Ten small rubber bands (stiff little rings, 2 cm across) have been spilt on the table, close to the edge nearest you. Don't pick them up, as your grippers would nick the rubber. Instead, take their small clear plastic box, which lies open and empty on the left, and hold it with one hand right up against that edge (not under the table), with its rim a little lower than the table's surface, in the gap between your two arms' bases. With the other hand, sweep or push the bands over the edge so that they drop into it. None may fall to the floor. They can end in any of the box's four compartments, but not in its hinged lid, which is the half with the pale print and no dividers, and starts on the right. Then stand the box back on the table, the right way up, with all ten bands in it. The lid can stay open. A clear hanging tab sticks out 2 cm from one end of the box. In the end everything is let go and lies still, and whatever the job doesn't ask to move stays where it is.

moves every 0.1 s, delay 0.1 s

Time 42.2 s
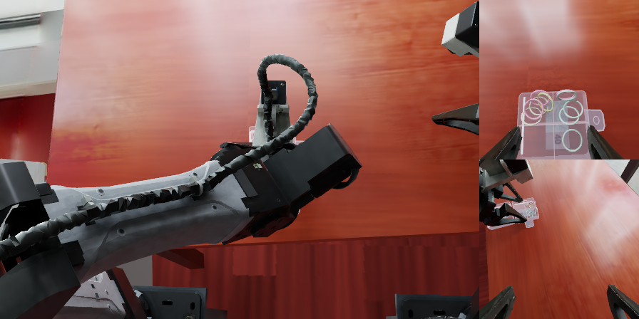C571 R540649316428565523531501595093 L497676306500581558599507491067

L473501501507496495500
L480502503507497496500
L502500507508499495500
L507501508507500495500
L504503506505500498500
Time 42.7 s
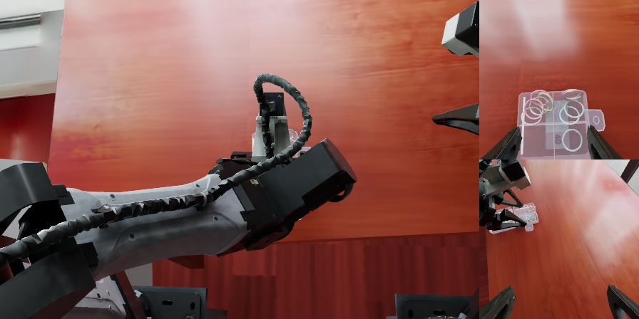C571 R540649316428565523531501595093 L489680306501579561600502495067

L502505504504500500500
L502503504503500500500
L501501503503500500500
L500500502
hold
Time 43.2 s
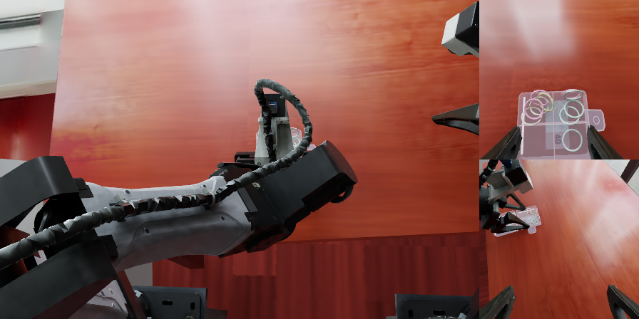C571 R540649316428565523531501595093 L490682307503578563600500496067

hold
hold
hold
L498500500
L498500500
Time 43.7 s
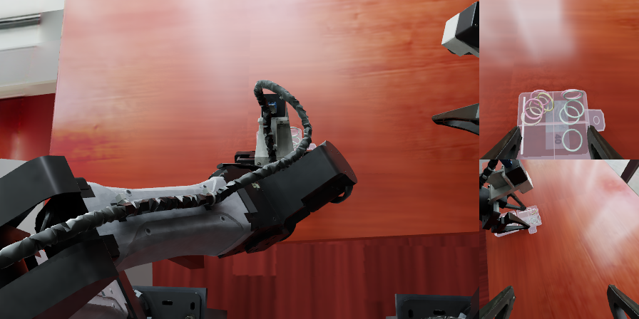C571 R540649316428565523531501595093 L490682307502577563600500496067

hold
hold
hold
hold
L500500500500500500515
L500500500500500500515
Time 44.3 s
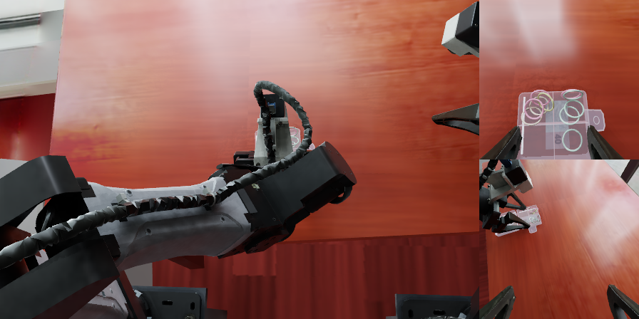C571 R540649316428565523531501595093 L490682307502577564600501496072

L500500500500500500510
hold
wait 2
L500492498500500500508
L500484497500500500508
L500468494500500500508
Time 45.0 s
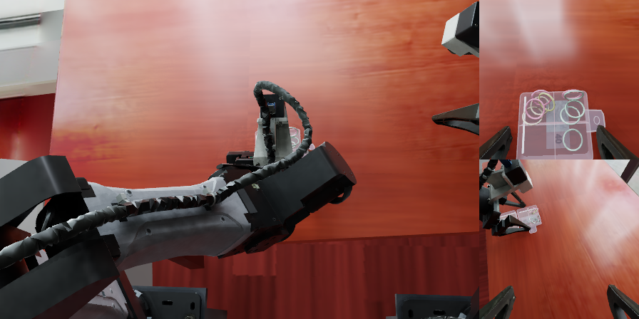C571 R540649316428565523531501595093 L489682306501578563600503496089

L503453493
L505452493
L501461493
L495479493
L494490495498498502500
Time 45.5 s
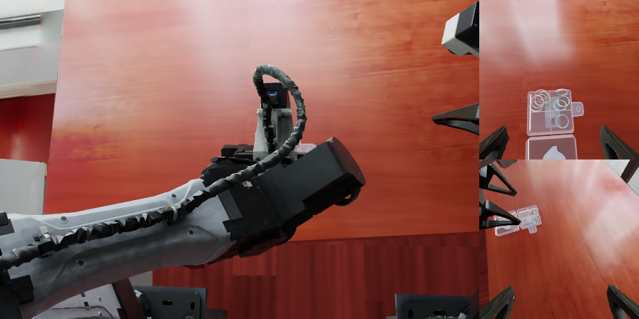C571 R540649316428565523531501595093 L490668304503577564600501494092

L497492497
L501491499
L504490501501499497500
L505489501502499496500
L505490502502499496500
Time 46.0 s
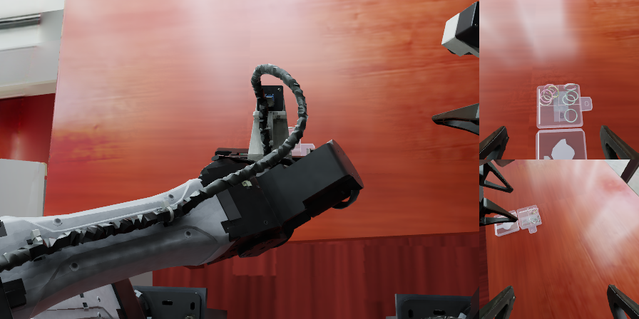C571 R540649316428565523531501595093 L489668303500578563600504495092

L503493501
L501497501
hold
hold
hold
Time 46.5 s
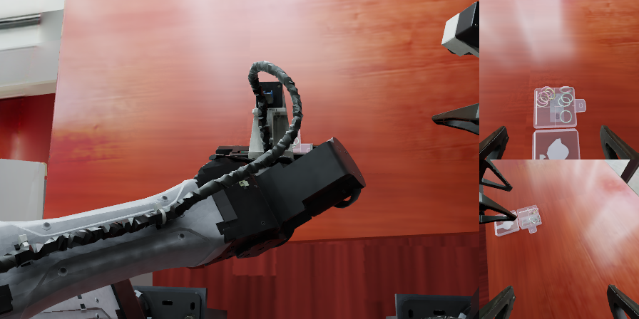C571 R540649316428565523531501595093 L490666304502577564600501496092

hold
hold
hold
hold
hold
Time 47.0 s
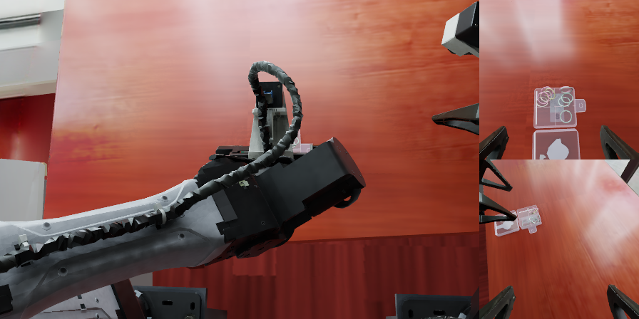C571 R540649316428565523531501595093 L490666304502577564600501496092

hold
hold
hold
hold
hold
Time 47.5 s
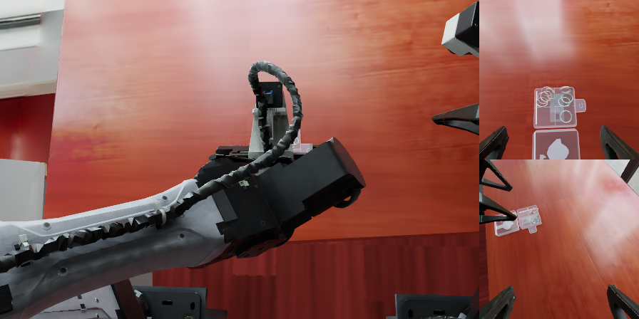C571 R540649316428565523531501595093 L490666304502577564600501496092

done
